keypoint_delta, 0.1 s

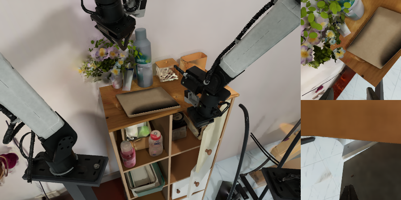R 154 471 452, -7 97 21, 93 -1 37, 0. L -101 170 507, -2 89 46, 75 32 -58, 38. Camera 698, -3 60 80, 100 5 0

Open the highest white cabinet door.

R521492484496496515497496514 L523526508470496511497496500
